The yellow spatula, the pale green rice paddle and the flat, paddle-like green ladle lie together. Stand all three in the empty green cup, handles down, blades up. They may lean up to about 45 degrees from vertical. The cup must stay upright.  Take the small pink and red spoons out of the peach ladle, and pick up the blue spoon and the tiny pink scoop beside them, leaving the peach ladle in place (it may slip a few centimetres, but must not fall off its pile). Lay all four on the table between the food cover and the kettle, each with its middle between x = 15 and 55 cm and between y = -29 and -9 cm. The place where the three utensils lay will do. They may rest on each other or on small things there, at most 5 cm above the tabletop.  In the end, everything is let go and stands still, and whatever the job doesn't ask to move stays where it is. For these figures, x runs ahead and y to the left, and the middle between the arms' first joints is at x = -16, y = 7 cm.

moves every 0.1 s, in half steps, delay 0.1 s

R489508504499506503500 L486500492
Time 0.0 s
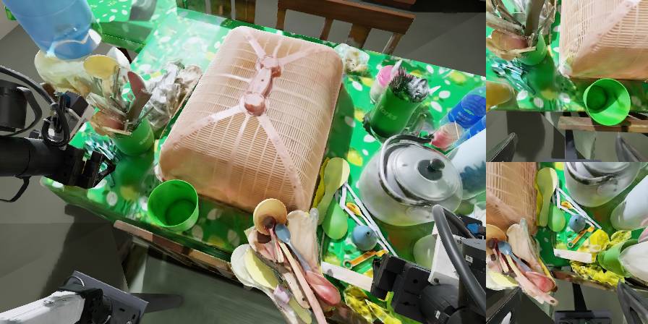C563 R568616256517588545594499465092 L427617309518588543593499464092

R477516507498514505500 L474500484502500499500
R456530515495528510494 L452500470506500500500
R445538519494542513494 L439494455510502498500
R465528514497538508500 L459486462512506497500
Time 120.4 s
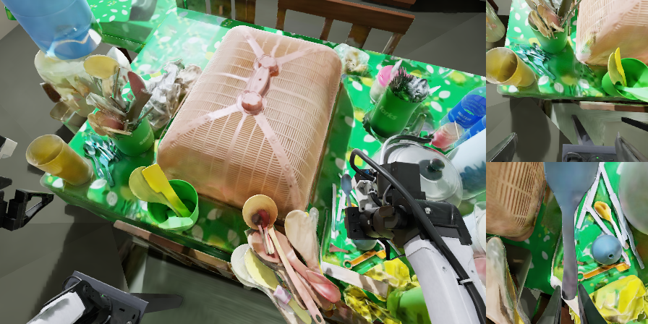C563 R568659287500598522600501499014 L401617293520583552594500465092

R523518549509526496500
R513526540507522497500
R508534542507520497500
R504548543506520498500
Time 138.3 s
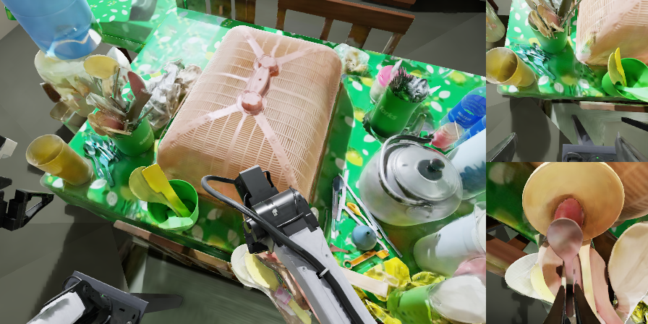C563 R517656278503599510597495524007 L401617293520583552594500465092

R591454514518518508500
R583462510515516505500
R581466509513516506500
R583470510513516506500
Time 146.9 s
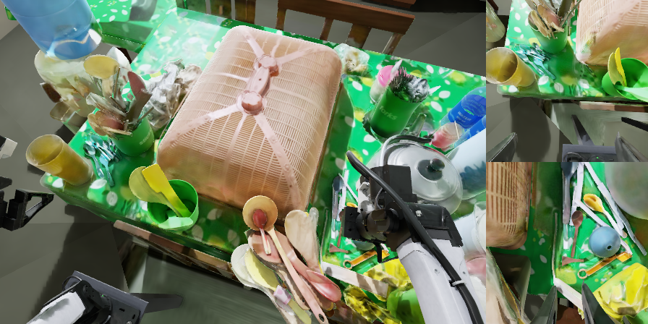C563 R566657285506598521599498485022 L401617293520583552594500465092

R423448489506476498500
R423458489504478499500
R418466487504480499500
R411472487502480499500
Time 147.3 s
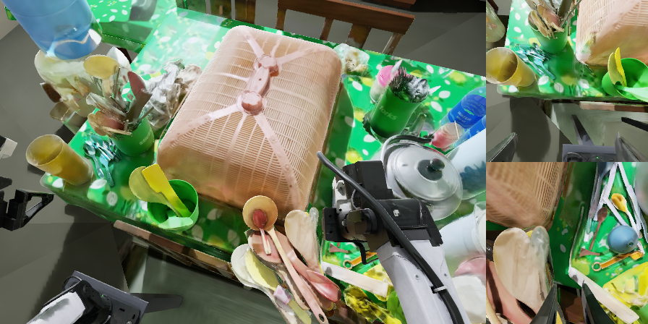C563 R553653283503598520600497498022 L401617293520583552594500465092

R408478484500482500500
R411482486499484498500
R413492487497484499500
R413502487495484498500
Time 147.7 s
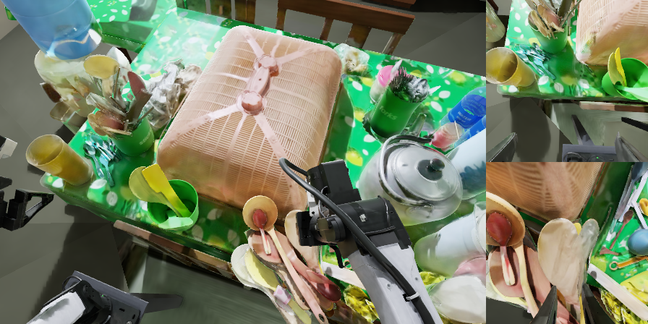C563 R538650281500598520600498509022 L401617293520583552594500465092

R415506486492486497500
R428502487494488496500
R438508490494488496500
R449510490494490496500
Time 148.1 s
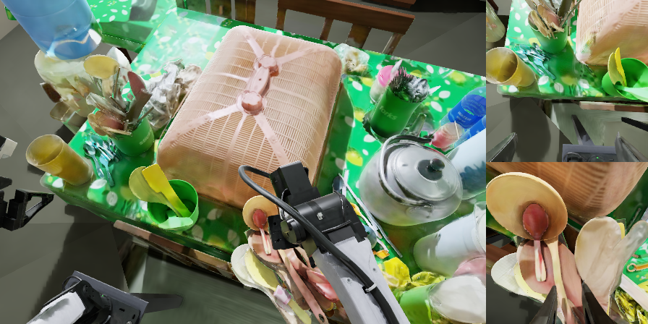C563 R525652280499599515598499517022 L401617293520583552594500465092

R455512490494490496500
R464516490493492494500
R473514491494494496500
R477514492496494495500
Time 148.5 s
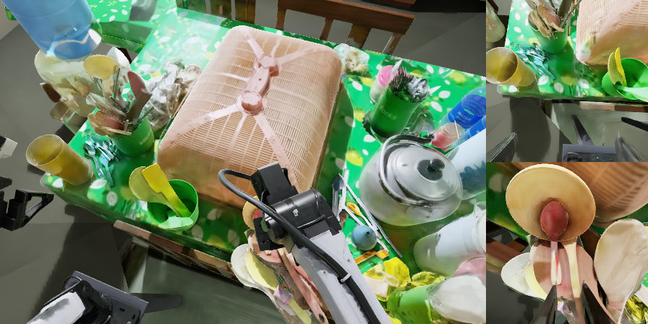C563 R519655279500599511598498521022 L401617293520583552594500465092

R479512491496494495500
R481510490496494495500
R482510492496494495500
R484510493496494495500
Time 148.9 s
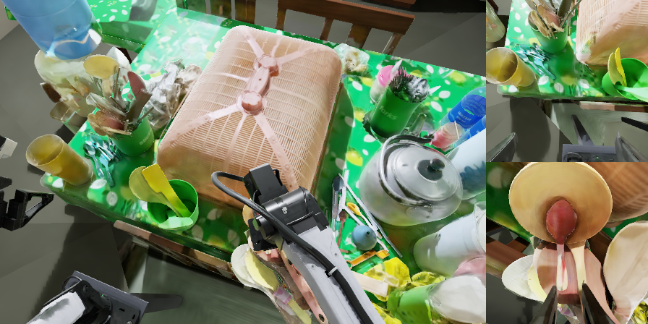C563 R517657279501600508597498523022 L401617293520583552594500465092

R486510492496494495500
R488504492499496496500
R491500493
R491496493
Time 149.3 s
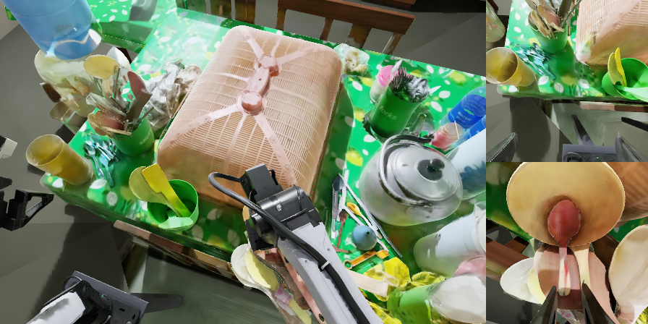C563 R517659279501600507597497523022 L401617293520583552594500465092

R492496490
R492496490
R492496490
R492496490
R492496490
R493496494
R496496495
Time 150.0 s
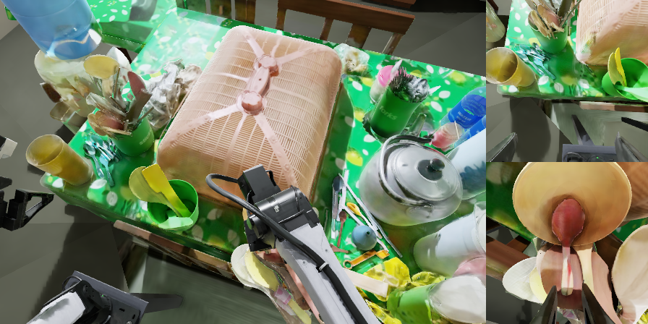C563 R516659278501600507597497524022 L401617293520583552594500465092

R499496496
R499496496
R499496496
R499496496
R499496496
R497496497
R499496496
R497496497
R497496497
R497496499
R497502499
R497506499499498496500
R497516497496498495500
R495524498494498496500
R495522498494498496500
R497520497494498496500
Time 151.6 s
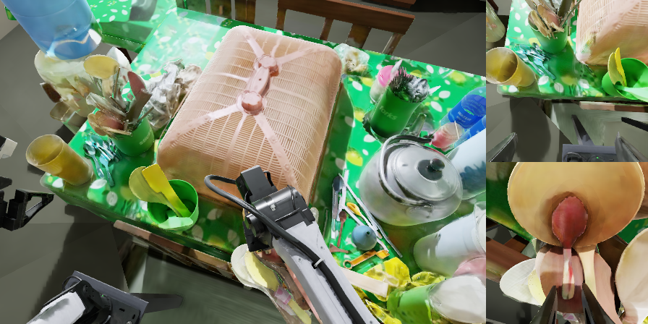C563 R515661278503600504597496524022 L401617293520583552594500465092

R495518498496498495500
R496518500496498495500
R496512500
R496512500
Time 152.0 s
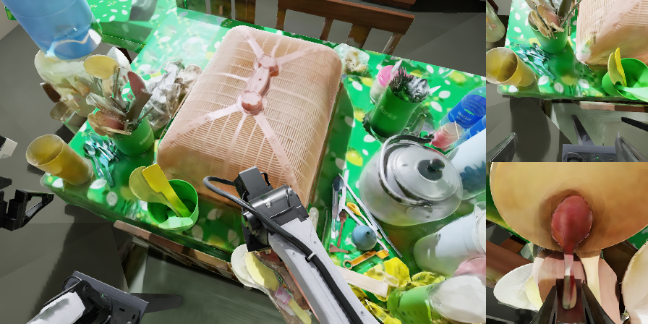C563 R515665278504600501597496525022 L401617293520583552594500465092

R496510500499500496500
R497508499
R497506499
hold
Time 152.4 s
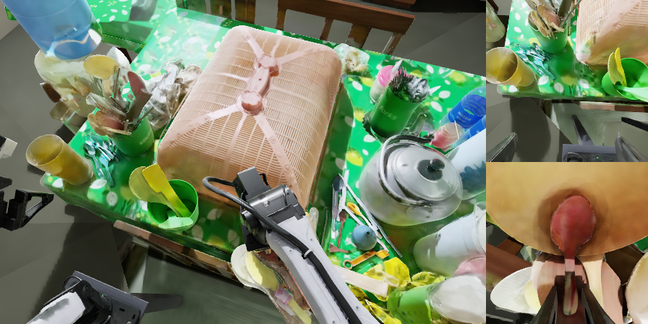C563 R515666278505600500597495524022 L401617293520583552594500465092

hold
hold
hold
hold
hold
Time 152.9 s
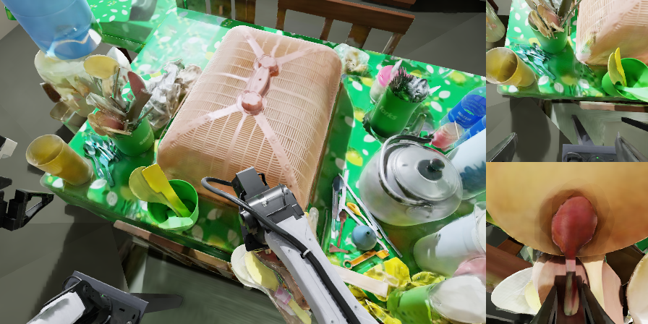C563 R515666278505600501597495524022 L401617293520583552594500465092

hold
hold
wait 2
R500500500501500502495
R500500500501500502495
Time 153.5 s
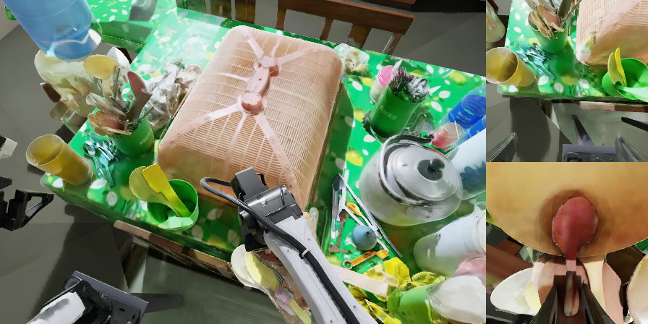C563 R515666278506600501597494525021 L401617293520583552594500465092

R500500500498500501494
R501500497498500501494
R500500500501500502494
R500500500501500502495
